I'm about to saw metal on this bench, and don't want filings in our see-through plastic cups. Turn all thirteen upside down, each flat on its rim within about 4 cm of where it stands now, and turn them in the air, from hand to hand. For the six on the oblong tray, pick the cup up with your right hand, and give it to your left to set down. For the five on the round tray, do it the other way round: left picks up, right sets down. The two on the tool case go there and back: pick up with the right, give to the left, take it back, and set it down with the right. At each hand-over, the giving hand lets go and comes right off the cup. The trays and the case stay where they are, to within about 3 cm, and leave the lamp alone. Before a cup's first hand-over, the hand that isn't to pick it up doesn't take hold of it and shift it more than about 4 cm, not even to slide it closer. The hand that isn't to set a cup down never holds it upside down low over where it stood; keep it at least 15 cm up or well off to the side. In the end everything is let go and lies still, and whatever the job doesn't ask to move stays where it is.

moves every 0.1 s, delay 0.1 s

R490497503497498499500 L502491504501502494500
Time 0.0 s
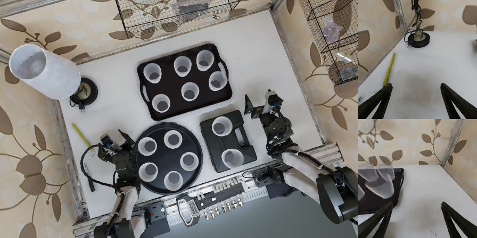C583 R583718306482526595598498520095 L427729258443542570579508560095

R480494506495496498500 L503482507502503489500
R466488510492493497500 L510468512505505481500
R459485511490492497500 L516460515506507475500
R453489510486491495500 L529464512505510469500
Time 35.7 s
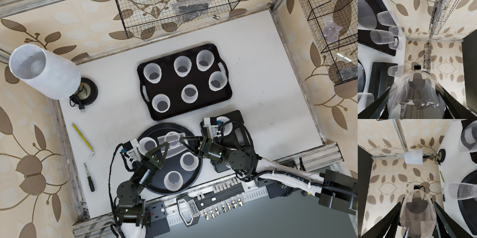C583 R500682255406501535500600496062 L492682251560509580504400508074

R495498500500500500460 L500497501
R496498500500499500460 L500497500
R497498499 L502497499501501500522
R497498498 L502497499501501500522
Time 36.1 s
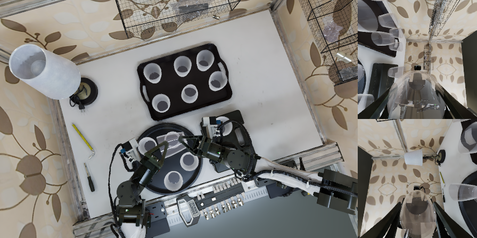C583 R499682256407502536500600496062 L491682252558509581504400508075

R498499498 L502497499500502500519
hold
R502500501
R502500501 L499498501
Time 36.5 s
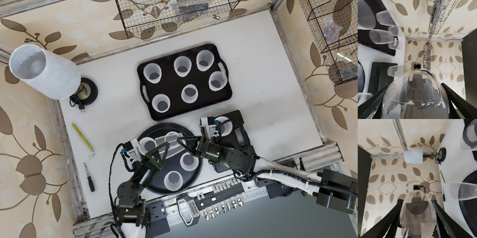C583 R498682255406502534500600496062 L493681251560508579504400508094

R502500501 L496498497
R502500501 L492499493
R504499501504500497490 L484499482
R506499500507498494490 L478501474
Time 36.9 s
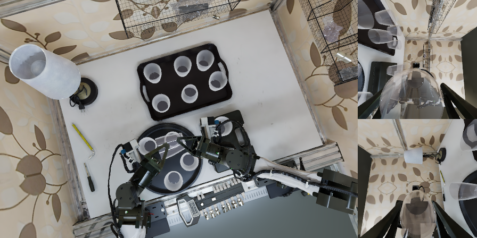C583 R498682254406502534500600496062 L491679249560507580504400506094

R503500495512496488490 L470505479498497500500
R498506491515494482490 L465508488498496499500
R488517485519493475490 L461510504498494498500
R482524480522491471490 L461510513498493497500
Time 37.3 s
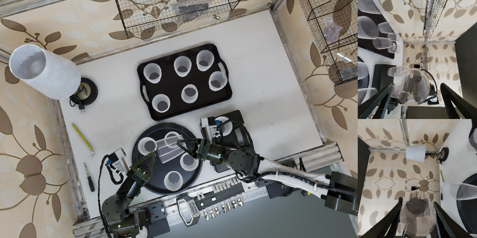C583 R497680252405507530510599508062 L478676245553504585503400503094

R475524472525488469490 L462506522499493497500
R470527470527488468490 L460499527501491496500
R468534469529488465490 L460490532504489497500
R469539469530488463490 L459482534507488497500
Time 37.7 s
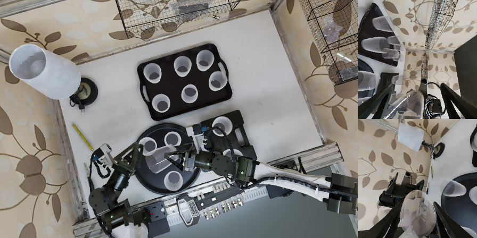C583 R486684241406526520532588535062 L465680254545507589499400508094

R471541472532488462490 L461479534508488498500
R473541474533488463490 L461479533508487498500
R477542477533488463490 L466482528507487498500
R481543480532489463490 L470485524506488498500
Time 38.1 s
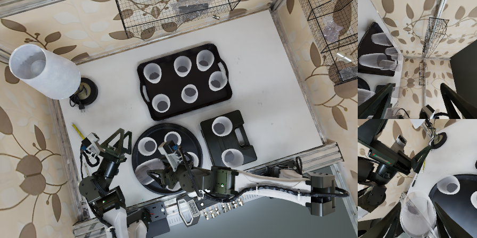C583 R474693229415550517548561564062 L456676264537502593497400503094

R487543486531490464490 L476489517504490498500
R493543491530490466490 L479492514503492498500
R500541501527492469490 L484495509502493498500
R504538507524494472490 L486497506501494498500
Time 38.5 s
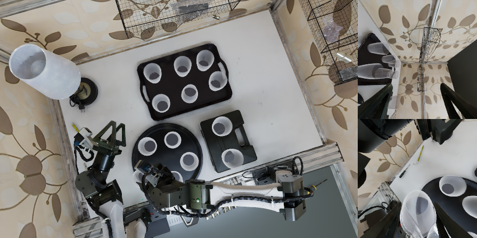C583 R466703222429567523551526582062 L451674269532498595497400499094

R507527511517497480490 L489499503501495498500
R509517510512499487490 L491499503500496498500
R510510508507500492490 L491500503500496497500
R506505506505501495490 L491501502499497497500
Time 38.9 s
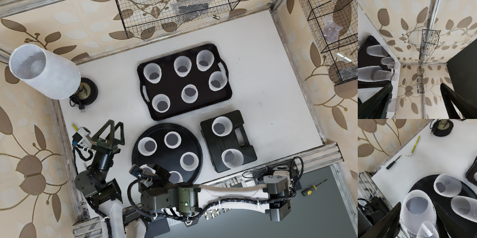C583 R467709223438573528550509586062 L450673269530497595497400498094

R504504505504501497490 L492501502500497498500
R503503505504501497490 L495500501
R502503504503501498490
R501502502
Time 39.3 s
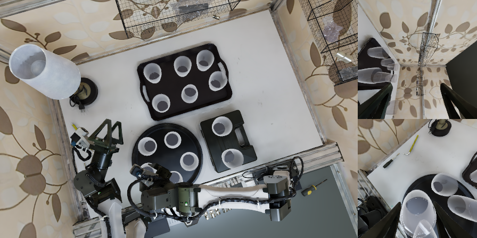C583 R468709225440574531551506586062 L448673270528497596496400498094

R500502501
R500502500
hold
hold
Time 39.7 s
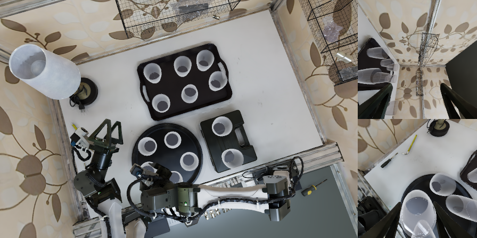C583 R468710225441574532551504586062 L448673270528497596495400498094

hold
R499510499500500499490
R498519498501500497490
R496532497502500495490
R495540497503500494490
R495540497503500495490
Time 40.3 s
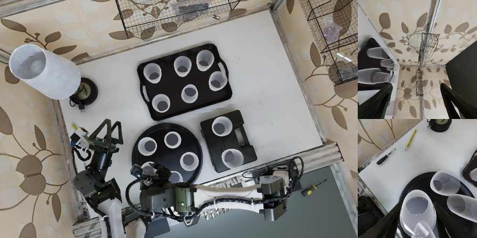C583 R468718224445577533551500586062 L448673270528497596495400498094

R494536498503501496490
R495526499503501498490
R495519500502501499490
R495509501
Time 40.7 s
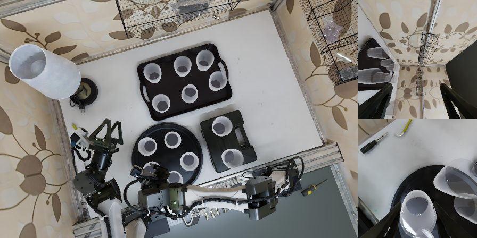C583 R468729223450579535551494586062 L448673270528497596495400498094

R496506502
R498506502501501500514
R499505502500500500513
R500505502500500499512
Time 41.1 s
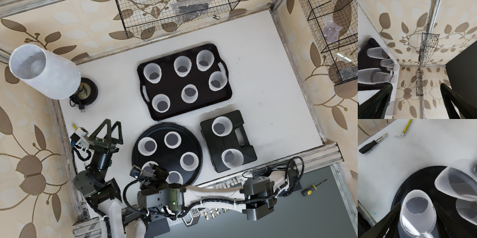C583 R467729223449578536551494586074 L448673270528497596495400498094

R500504501
R500504501
R500504501
R501495500 L506502499499502500500
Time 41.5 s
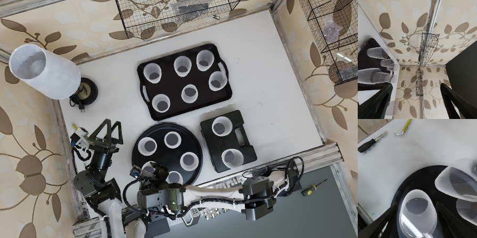C583 R467730223449578536551493586074 L448673270528497596495400498094

R502486500 L512503498499505500500
R504475498 L521504497499508500500
R508466497 L527506496500510500500
R516453500499500501500 L534507495500513500500
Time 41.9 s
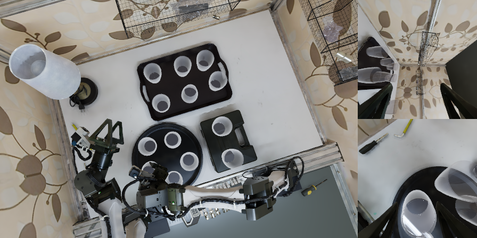C583 R466727223450579536551493586074 L451673270531497595495400498094

R522440504497500504500 L535509493500514500500
R528436521496501506520 L534508492499514499500
R532440537496502507520 L534508492499513499500
R534463558496502504511 L531508493499512499500
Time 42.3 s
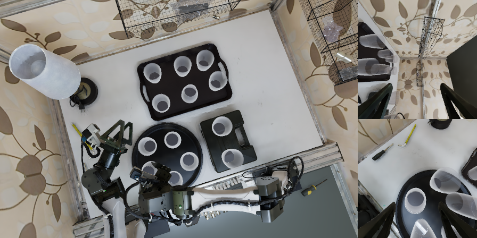C583 R471711226445576534551498586093 L461675269543496590496400498094

R532482572497503502500 L528508493499510499500
R526498578498502501500 L523506494499508499500
R519502577499500502500 L519506494499506499500
R513504576499499503500 L515505495499504499500
